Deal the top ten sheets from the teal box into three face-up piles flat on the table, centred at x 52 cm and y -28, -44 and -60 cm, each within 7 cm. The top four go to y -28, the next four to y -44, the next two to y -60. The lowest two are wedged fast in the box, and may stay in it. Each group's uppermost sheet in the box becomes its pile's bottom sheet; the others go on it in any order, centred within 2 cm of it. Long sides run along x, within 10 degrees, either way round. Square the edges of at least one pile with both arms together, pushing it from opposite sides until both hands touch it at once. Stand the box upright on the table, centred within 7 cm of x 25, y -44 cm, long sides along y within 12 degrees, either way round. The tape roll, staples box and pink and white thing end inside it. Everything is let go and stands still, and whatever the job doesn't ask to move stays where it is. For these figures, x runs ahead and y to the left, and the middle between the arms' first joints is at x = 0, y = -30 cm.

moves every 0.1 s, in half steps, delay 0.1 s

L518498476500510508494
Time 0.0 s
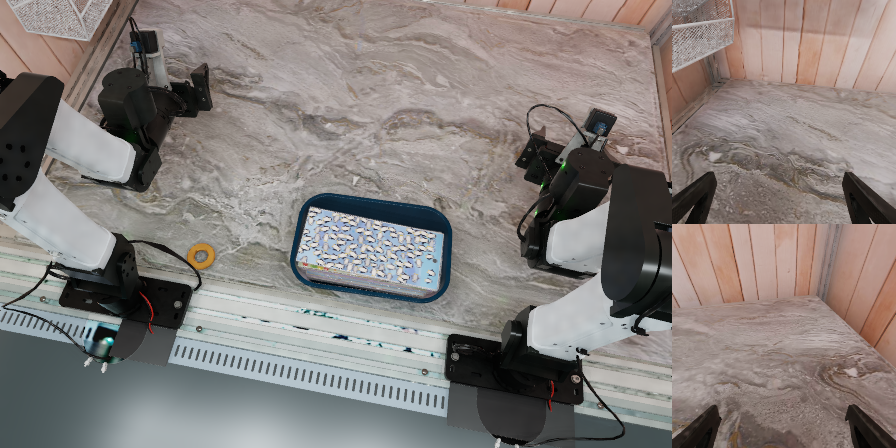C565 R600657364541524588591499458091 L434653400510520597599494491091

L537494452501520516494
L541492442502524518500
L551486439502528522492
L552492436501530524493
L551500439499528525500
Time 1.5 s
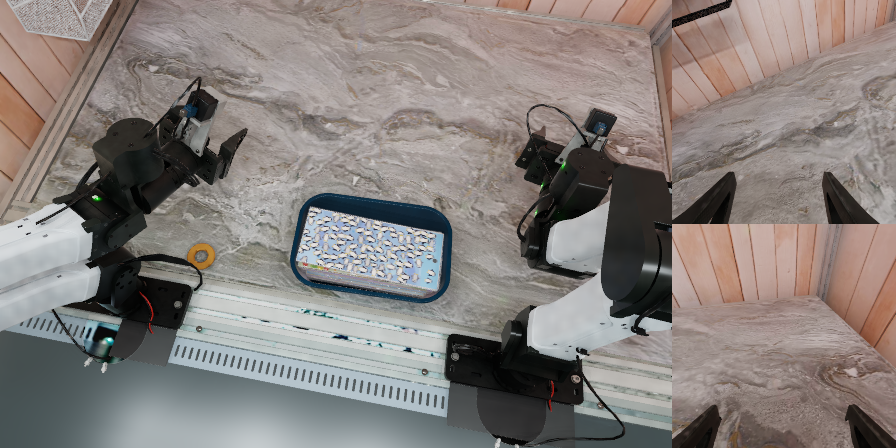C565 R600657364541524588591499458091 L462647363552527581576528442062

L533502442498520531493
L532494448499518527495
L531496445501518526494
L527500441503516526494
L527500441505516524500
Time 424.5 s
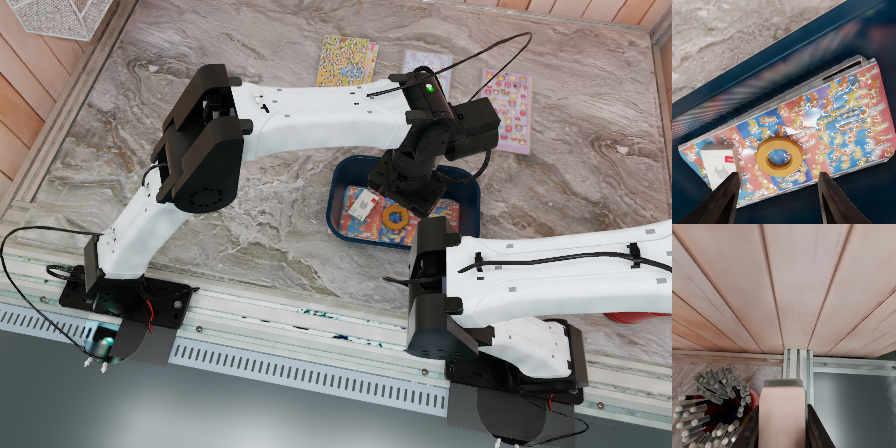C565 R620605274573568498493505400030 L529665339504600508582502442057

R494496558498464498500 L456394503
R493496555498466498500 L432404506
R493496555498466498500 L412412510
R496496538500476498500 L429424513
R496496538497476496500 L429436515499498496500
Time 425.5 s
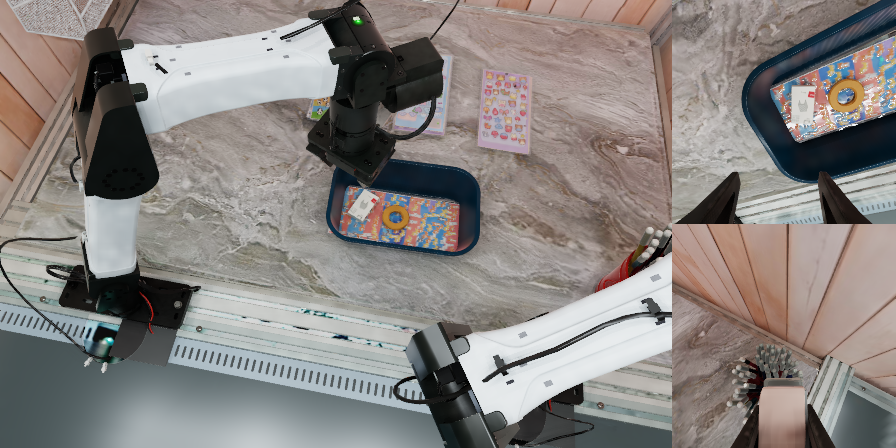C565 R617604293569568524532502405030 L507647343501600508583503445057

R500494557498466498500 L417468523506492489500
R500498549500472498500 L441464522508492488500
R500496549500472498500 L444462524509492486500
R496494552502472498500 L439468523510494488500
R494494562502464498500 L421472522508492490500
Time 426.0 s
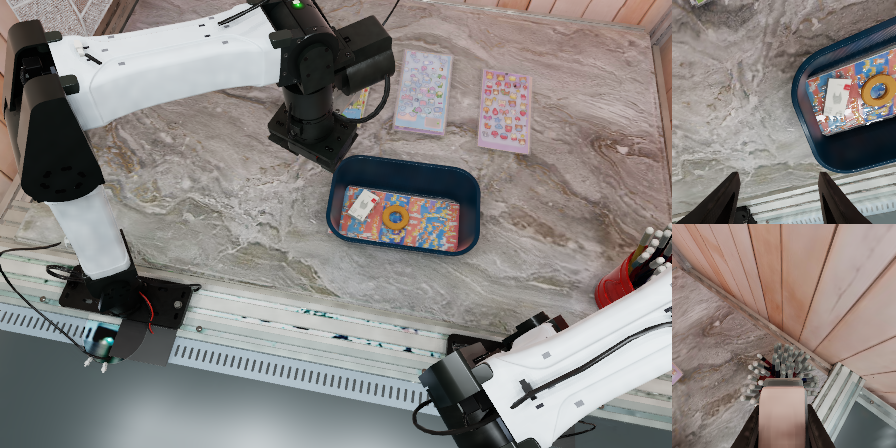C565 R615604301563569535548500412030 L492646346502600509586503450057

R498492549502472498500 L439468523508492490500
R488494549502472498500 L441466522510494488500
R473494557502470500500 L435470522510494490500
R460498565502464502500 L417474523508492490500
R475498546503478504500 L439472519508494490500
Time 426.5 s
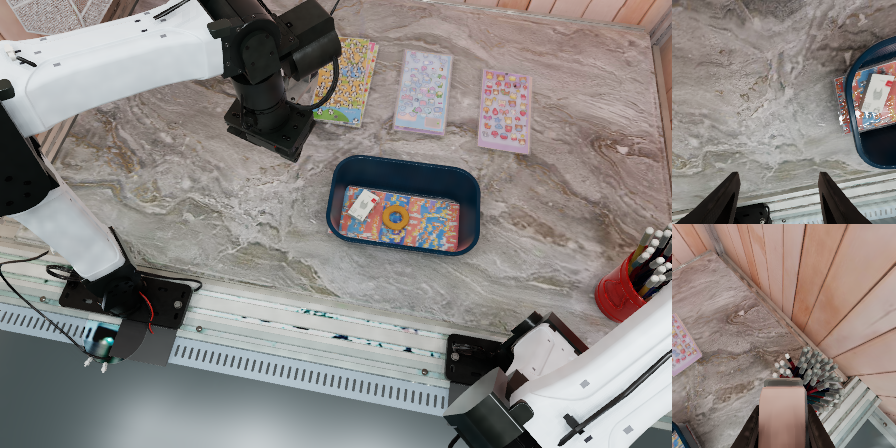C565 R610604310555570545564499423030 L479644350503599512590503456057

R471504547501478506500 L467474509507500493500
R462506555500474508500 L492482502505502493500
R458506556500472508500 L498486498503502495500
R455508558500470508500 L500486498503502495500
R453510559500470510500 L500486498503502495500
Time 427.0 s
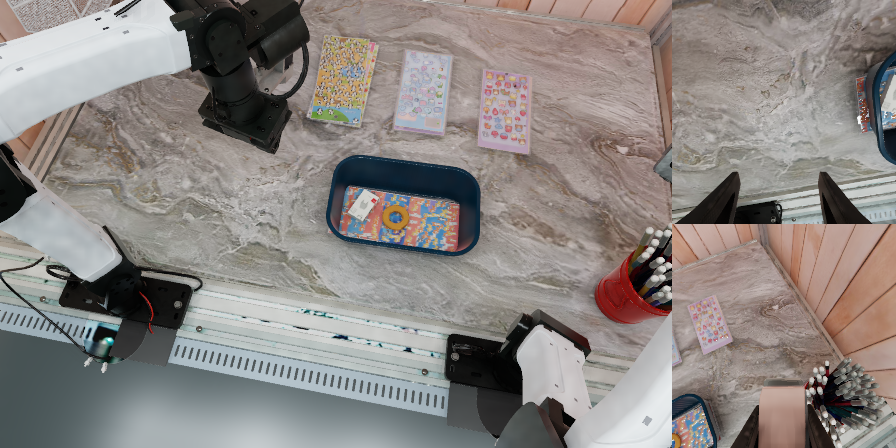C565 R601605321542572555580500440030 L473642352504599514591502458057

R456508554500472508500 L500486498503502495500
R453508559500470510500 L500486498503502495500
R448506566500466510500 L500486498503500493500
R451504561502470510500 L500486498503500493500
R442516547502472510500 L500486498503500493500
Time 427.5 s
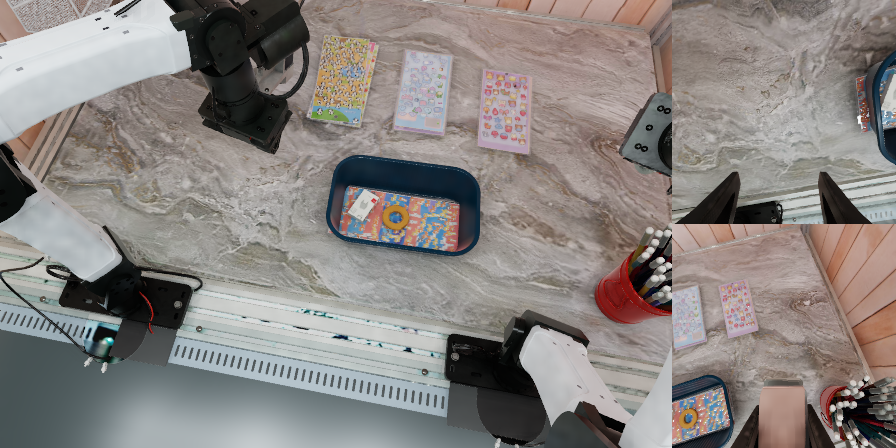C565 R593608330528576559590501456030 L473642352504599514590502457057

R435530532500474510500 L500486498503500493500
R423542522499474513500 L500484498503500493500
R444540516496482511500 L500484498503500493500
R446542515494484511500 L500484498503500493500
R442546516494484511500 L500484498503500493500
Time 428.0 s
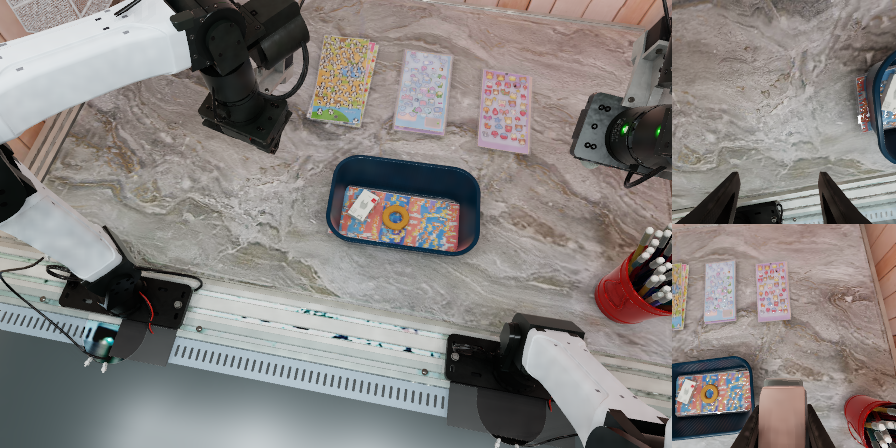C565 R579614335512580559596505474030 L473643352504599514590502457057

R428558517492478512500 L500484498503500493500
R444546514494484509500 L500486498503500495500
R446542515496486509500 L500488498
R440544518496484509500 L500494500
R426558517492480510500
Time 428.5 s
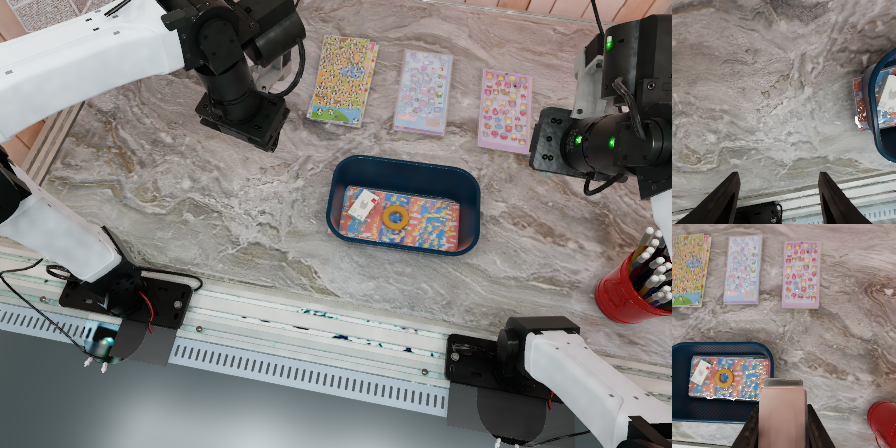C565 R568621336501583556599508487030 L473641352506599515590501457057

R444548516492486510500
R450552514493490506500
R450560514495492503500
R439576513492490502500
R458560513494494501500
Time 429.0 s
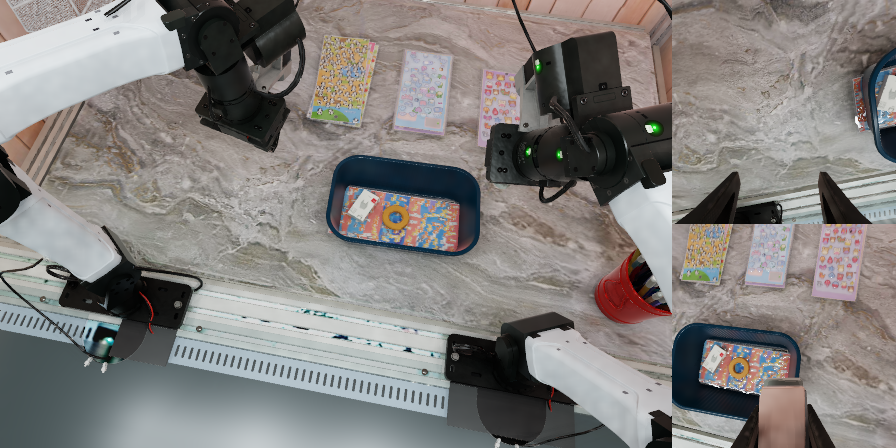C565 R555633336492587549600509500030 L473641352506599515590501457057

R466560515497502496500
R468564515501504494500
R461584510498504488500
R473570510496506491500
R478568513500508492500
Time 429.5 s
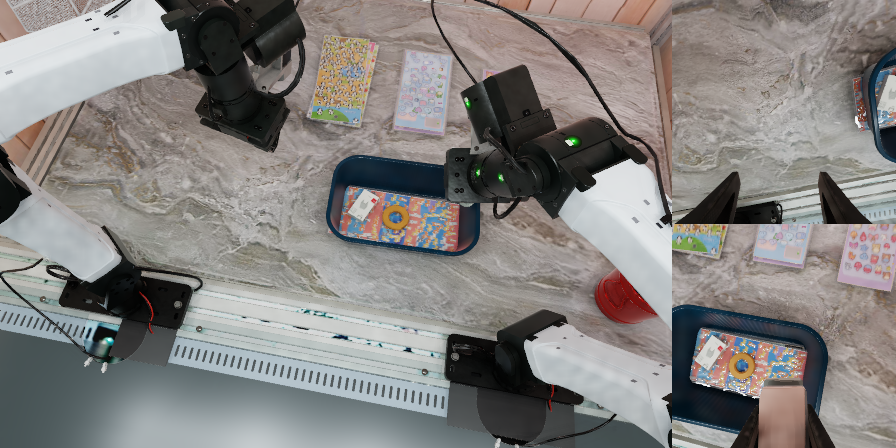C565 R547646336496589545600503503030 L473641352506599515590501457057

R479570515502510491500
R477580509500508492500
R484588511499506494500
R497590515502506500500
R501588516504506501500
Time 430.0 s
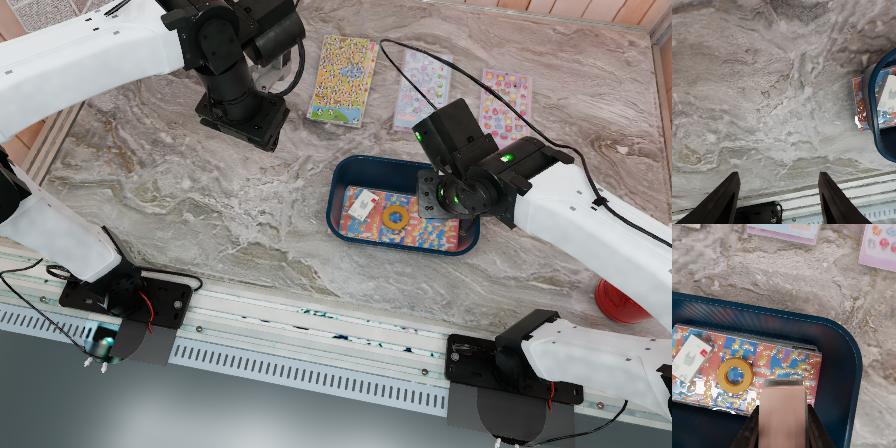C565 R544660337502590543600497501030 L473641352506599515590501457057

R499586515504504501500
R497568515507502503500
R497554513507502503500
R498532511507502503500
R500520508
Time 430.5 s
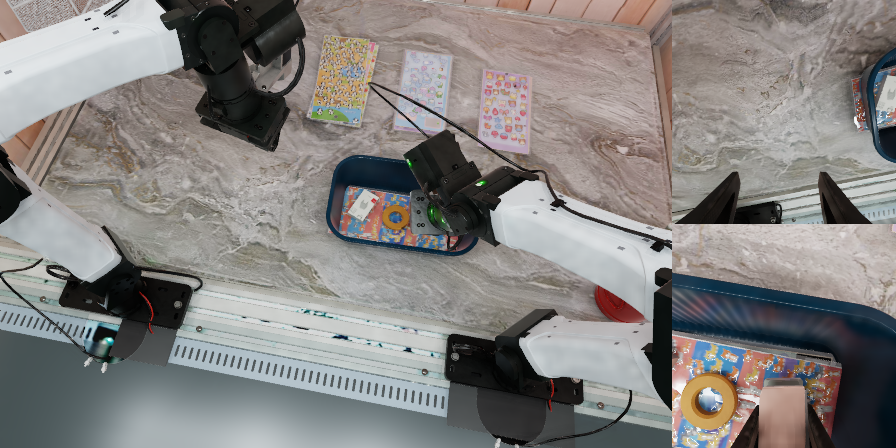C565 R543672338502590545600497501030 L473641352506599515590501457057

R503514504502502502514
R506516499498502500509
R507518494498502498505
R509518492
R509518492
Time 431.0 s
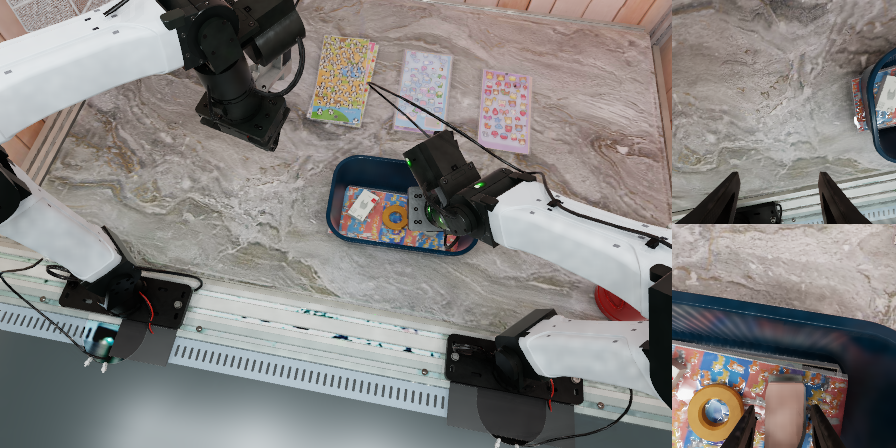C565 R542672340501588547600499501039 L473641352506599515590501457057

R508520490495502497500
R508520490495502497500
R508516490495502497507
R511512492496502499507
R510484490
R510454488
R506426489
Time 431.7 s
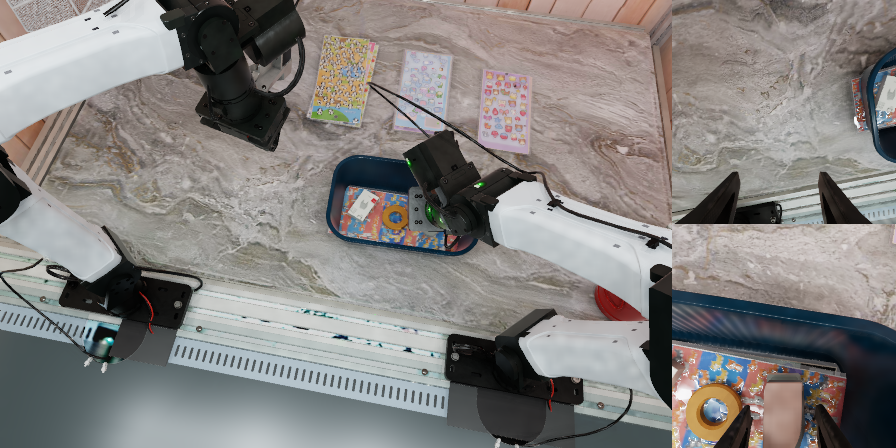C565 R543670339501588547600498500046 L473641352506599515590501457057

R506412489
R510420482491502496500
R515430474489502494500
R539442473486502493500
R562450475487502495500
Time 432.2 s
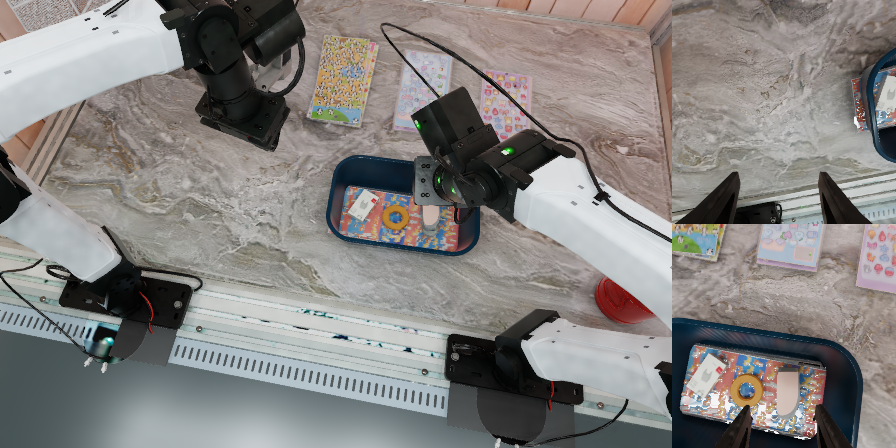C565 R542650341500587549600501500046 L473641352506599515590501457057

R575458476485500495500
R557474478485496497500
R540480477485492497500
R530486479485490499500
R529484484490492500500
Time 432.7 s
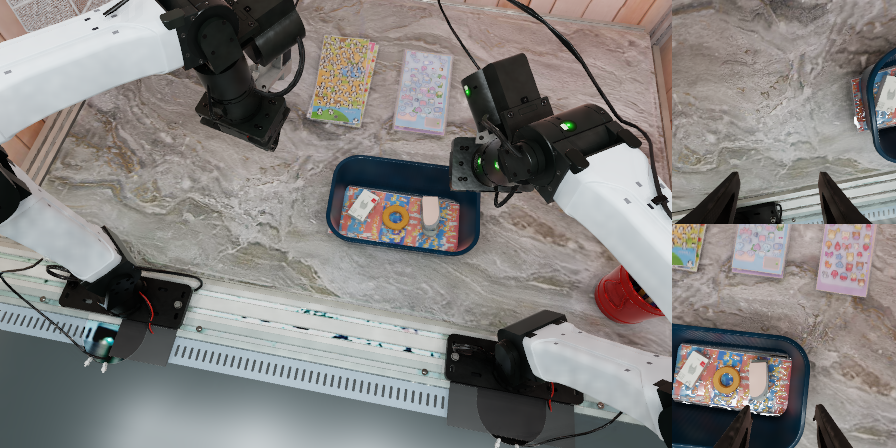C565 R554642340504589546600498496046 L473641352506599515590501457057

R523484485492492502500
R518486486492492502500
R514488487492492502500
R510492490493492504500
R510494490493494504500
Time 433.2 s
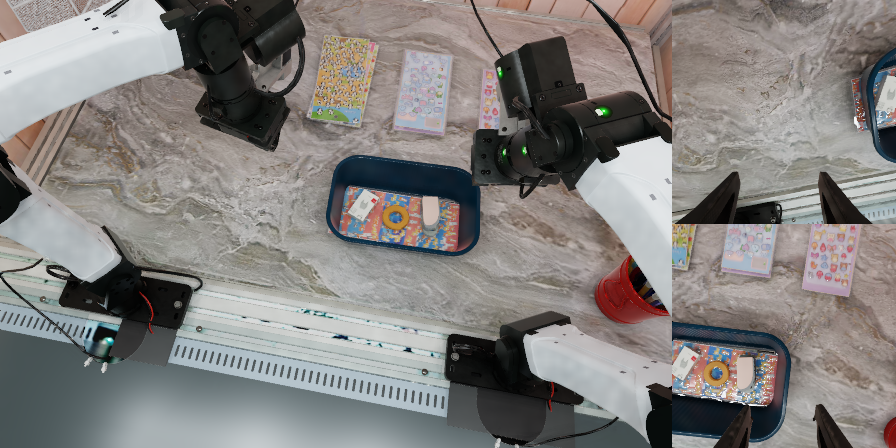C565 R559638339504589544600497497046 L473641352506599515590501457057

R510494490495494503500
R509492492495494503500
R505496493495494503500
R501500494496496503500
R496504493496496503500
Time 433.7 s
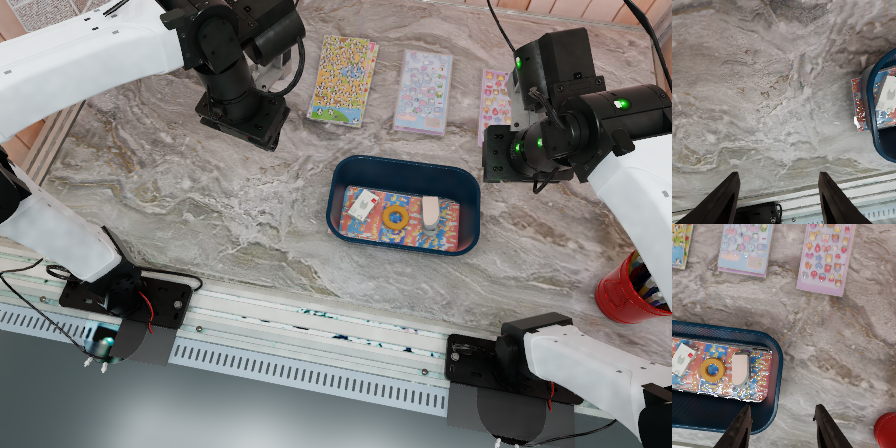C565 R561636339503590543600497498046 L473641352506599515590501457057

R496506493497496505500
R496506493497496505500
R494506493495496505500
R496506493495498503500
R497506495496498503500
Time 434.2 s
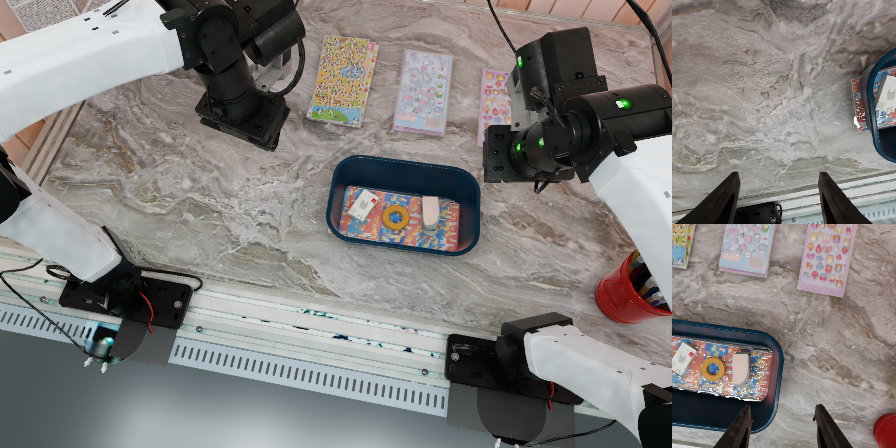C565 R561636339503590543600498498046 L473641352506599515590501457057

R497506495
R497506495
R497506495
R497506495
R497506495
R497506495
R497506495
R497506496
R499506496
R501506496
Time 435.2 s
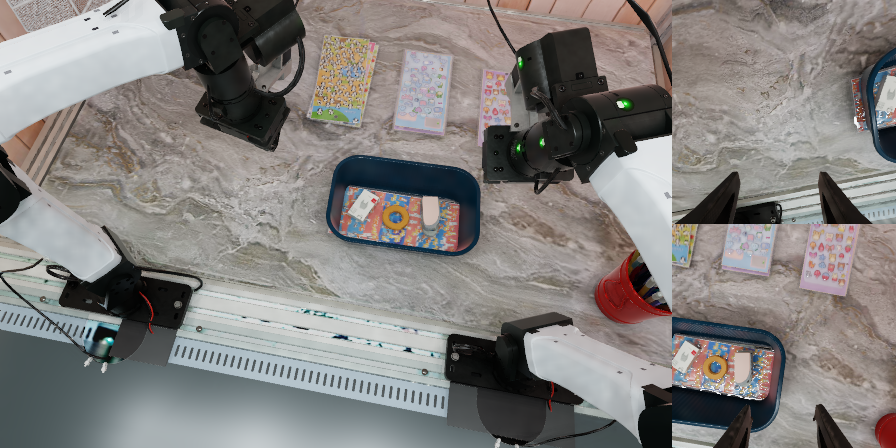C565 R560636339502590543600499499046 L473641352506599515590501457057

R501506496
R502506498
R502506498
R502506498
R502506498
R502506498
R502506498
R502506498
R502506498
R502504498
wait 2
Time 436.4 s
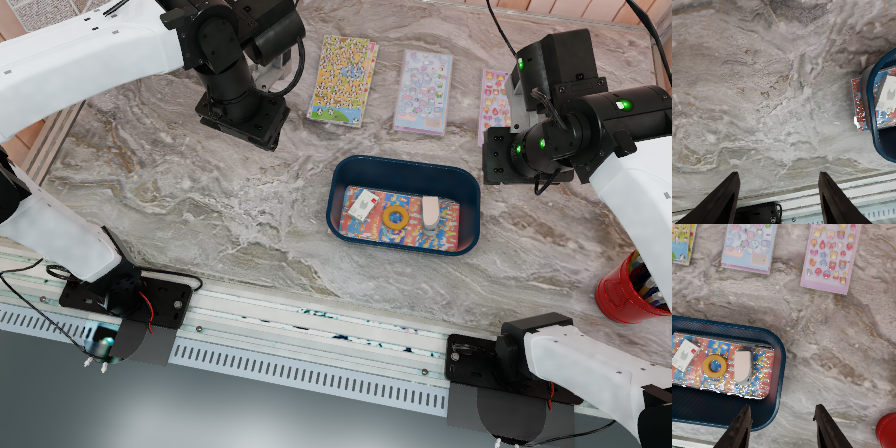C565 R561636338501591542600499499046 L473641352506599515590501457057

hold
hold
hold
hold
hold
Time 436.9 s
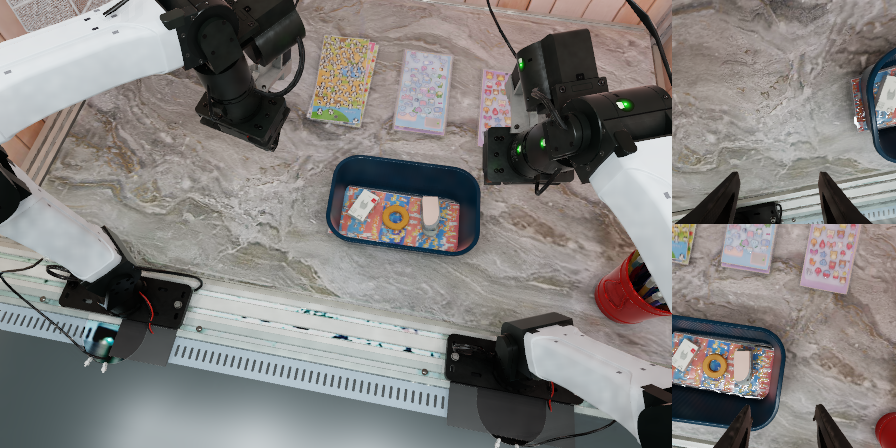C565 R561636338501591542600499499046 L473641352506599515590501457057

hold
hold
hold
hold
hold
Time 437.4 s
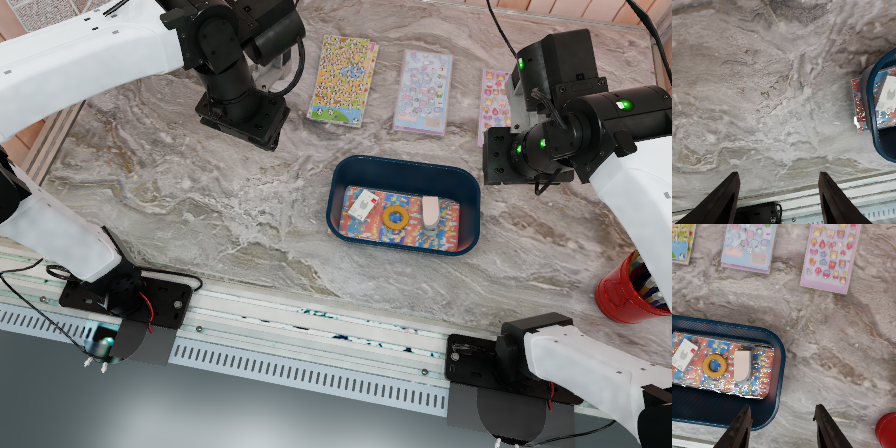C565 R561636338501591542600499499046 L473641352506599515590501457057

done
